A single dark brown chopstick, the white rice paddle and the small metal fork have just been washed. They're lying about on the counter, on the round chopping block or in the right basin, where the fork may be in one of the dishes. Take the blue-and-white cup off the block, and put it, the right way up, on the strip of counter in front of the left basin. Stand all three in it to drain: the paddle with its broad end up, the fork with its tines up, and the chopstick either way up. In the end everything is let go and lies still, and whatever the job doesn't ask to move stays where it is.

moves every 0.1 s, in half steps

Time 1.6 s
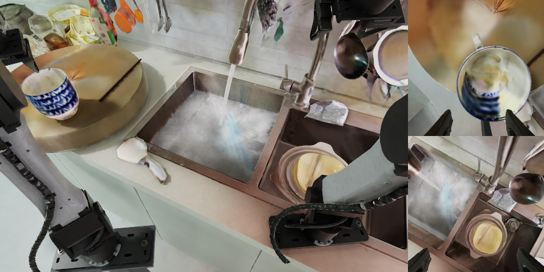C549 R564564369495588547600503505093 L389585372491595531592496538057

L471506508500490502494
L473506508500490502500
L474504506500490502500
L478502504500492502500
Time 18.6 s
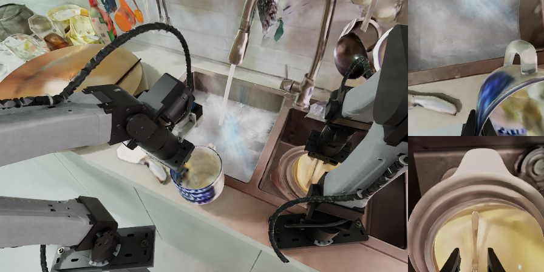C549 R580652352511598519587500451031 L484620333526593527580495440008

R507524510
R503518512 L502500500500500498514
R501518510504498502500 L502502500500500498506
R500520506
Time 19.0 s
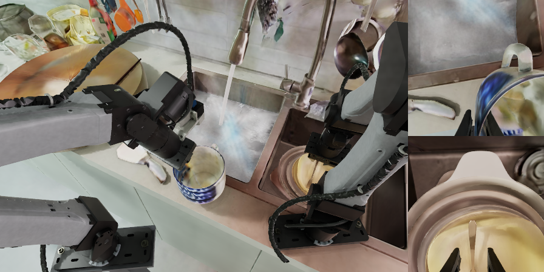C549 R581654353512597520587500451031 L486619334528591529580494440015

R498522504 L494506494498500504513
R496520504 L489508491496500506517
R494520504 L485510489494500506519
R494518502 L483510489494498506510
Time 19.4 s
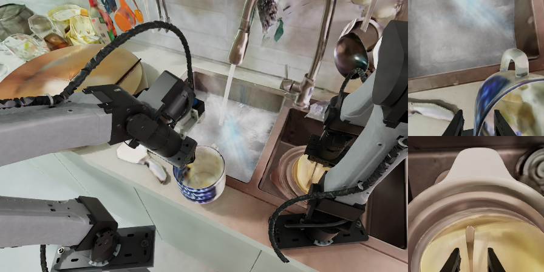C549 R582656353512597520587500451031 L486619335530591530579494439037

R494514504 L485510489494500506509
R494512502 L485510487494500506500
R494510502 L485510487495500508500
R492510501 L485512487495500508500
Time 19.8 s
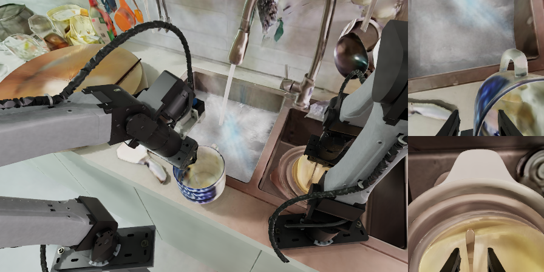C549 R582657353512597521587500451031 L486619335530591530579494439043

R492510501500498502470 L485512489495500508500
R492510499500498504470 L483512489495498508500
R492510499500498504490 L483512489495498508500
R494510498 L483512489495498508500
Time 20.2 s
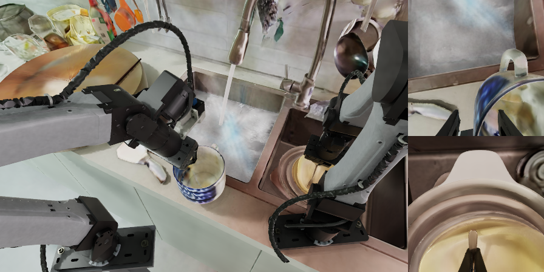C549 R582657353512597521587500451005 L486619335530591530579494440043

R492510499 L483512489495498508500
R492510499 L483512489495498508500
R492510499 L483512489494500506500
R492510499 L483512489494500506500
R492510499 L485512487494500506500
R494508498 L485512487495500508500
R494508498 L485512487495500508500
R494508496 L485512489495500508500
R494508496 L485512489495500508500
R494508496 L485512489495500508500
R494508496 L485512487493500509500
R494508496 L485512489495500508500
R494508496 L485512489495500508500
R494508496 L485512489495500508500
R494508496 L485512489492500507500
R494508496 L485512489492500507500
R494508496 L487510489494500506500
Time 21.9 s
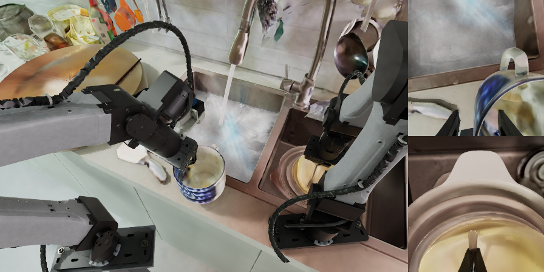C549 R582657353512597522587500451005 L486619335530591529580494440043

R494508496 L487510489494500506500
R494508496 L487510491494500506500
R494508496 L487510491494500506500
R494508496 L487510491496500506500
R494508496 L489510491496500506500
R494508496 L489510491496500506500
R494508496 L489510491494500506500
R494508496 L487510491494500506500
R494508496 L489510491494500506500
R494508496 L489510491496500506500
R494508496 L489510491496500506500
R494508496 L489510491494500506500
R492490495 L487492493494500506500
R491472493 L487476493496500506500
R485436487 L491450493
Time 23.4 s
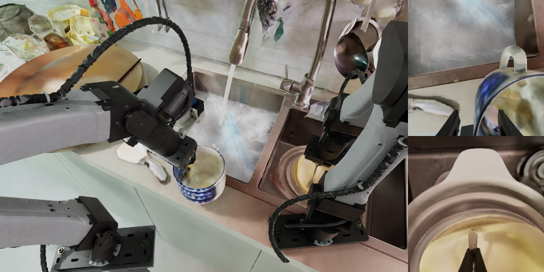C549 R582656353512597521587500451005 L486618334529592528580494440043

R479404487 L491432493500504502500
R471378488 L492426495508510497500
R461372481492502505497 L492430495516518495500
R442396470483506513497 L492450495520524497500
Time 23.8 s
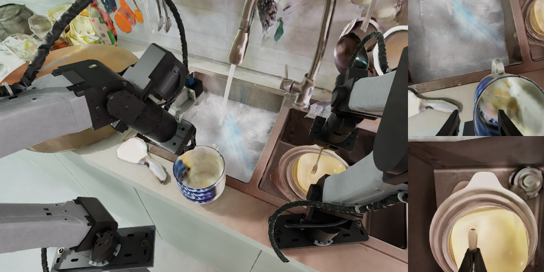C549 R578636355512595528588502453005 L487604335535587535577495436043

R431420461473510520497 L496462498520524497500
R427438457470514522497 L500468502520524497500
R419448464470516526497 L504468506522526492495
R414454472470520530497 L507464510525528490495
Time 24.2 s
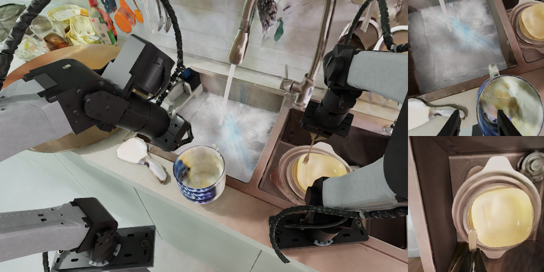C549 R568625353505598518587505450005 L487598336542581540570499429040

R420464476472520528497 L509468507523526490500
R416470478470522530497 L511472507525528490500
R410470480468522532497 L512474505525530490500
R423474486474520530497 L510480505522526492500
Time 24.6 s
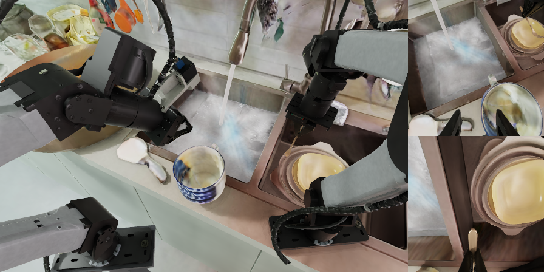C549 R556622353492600505582509444005 L487592338552573545563504422039

R421472488474522530497 L512476505524526492500
R415470486472522532497 L514476505524526492500
R423472490474518528497 L512484503518522493500
R419470490474518530497 L512486501516520493495
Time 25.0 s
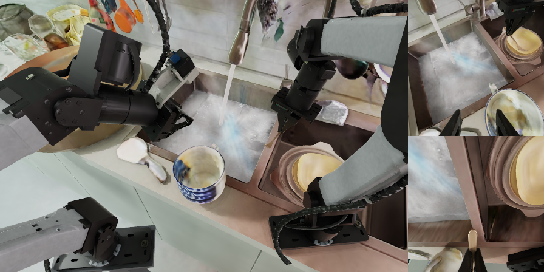C549 R545620353479598496576514437005 L488588339559565547556509418038

R415468488470520532497 L512488501516520495495
R425470487474518528497 L510492501512516495500
R419468488472518530497 L508494501510514497500
R413466486470520532497 L506498500508512497500
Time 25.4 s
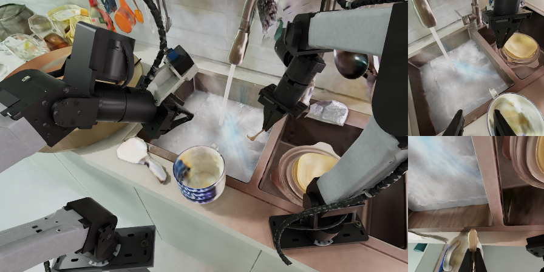C549 R534617353466593488570516430005 L489585339564561547552512415034

R421466490474516528497 L506500500506510500500
R417464490472518530497 L504504498504508500500
R415462490470518532497 L504506498502506500500
R421464490472516530497 L502506498
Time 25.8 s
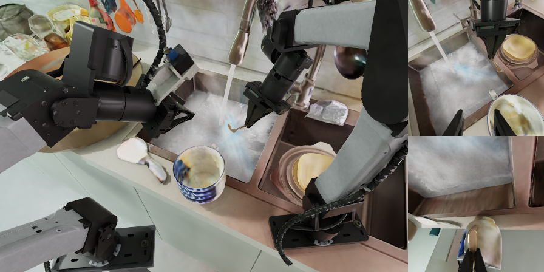C549 R522615353453586481563518424005 L490585339565560547550513414034

R425466489472514528497 L502508500
R433466491476514524497 L500508500
R437468494478512522497 L500508500
R450472496483510519497 L500508500
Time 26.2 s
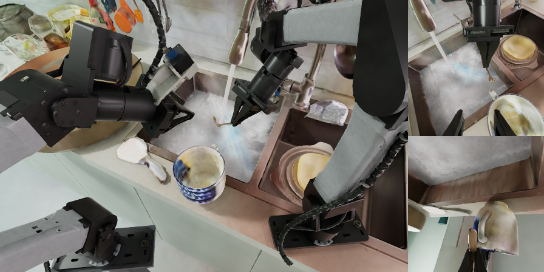C549 R514612353444579476557516420005 L490585340565560547550513414034

R458474497485510517497 L502508498
R462476499487508515497 L502508498
R464476497487506513497 L502508498
R466478498489506513497 L502508498
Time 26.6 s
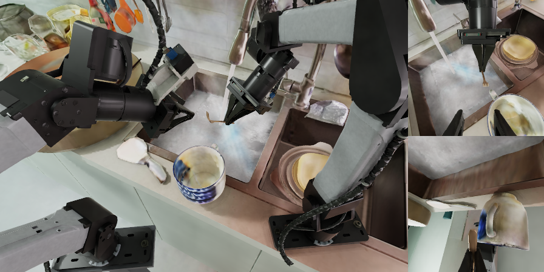C549 R510611353439575475554515417005 L490585340565560547550513414034

R468478498491506513497 L502508498
R470478498491504513497 L502506498
R470480496491504511497 L500504500
R474482496491502509497
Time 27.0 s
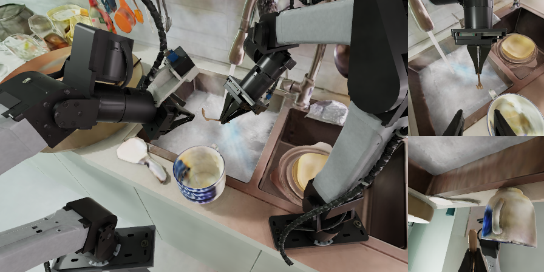C549 R507610353436573475552515416005 L490585339566560546549513414034

R480482497492502507497
R484482497492502507497
R486482497494502506497
R488484497494500506497
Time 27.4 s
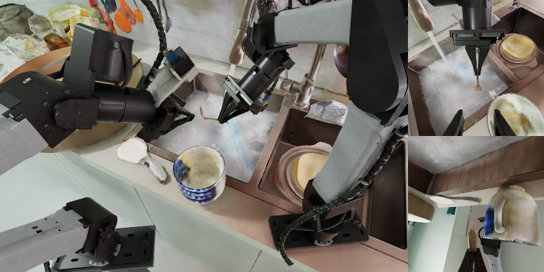C549 R506610353436572474551515415005 L490586339566560546548513414034

R488484495494500506497
R488484495494500504497
R488484495494500504497
R490484497496500504497
R490484495496500504497
R490484495496500504497
R490484495496500504497
R490484495494500504497
R490484495494500504497
R490486495494500504497
R491490493494500502497
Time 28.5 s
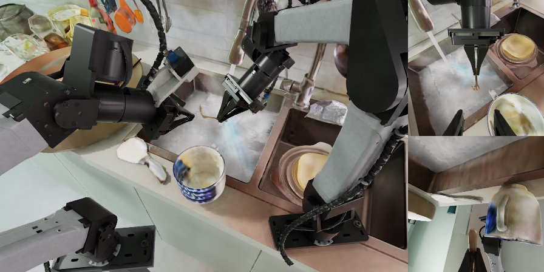C549 R506609354435572475551516415005 L490586339566560546548513413034

R491490493494500502497
R493490492494500502497
R493490492494500502497
R493490492
R493490492
R493490492
R493490492494500502497
R494492494
R496494494
R500498496
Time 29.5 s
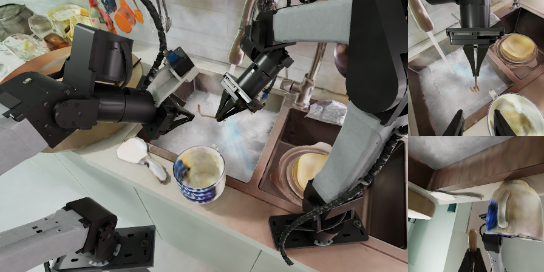C549 R505608353434570474550515415005 L490586339566560546548513413034

hold
hold
hold
hold
L506508506
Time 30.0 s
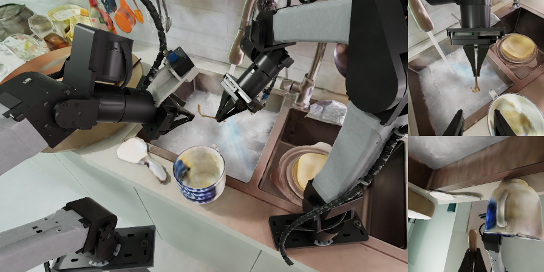C549 R505608353434570473550514415005 L490586339566560546548513413034

L513516511498498498500
L521526519498496496500
L526526524498494496500
L524522524498494496500
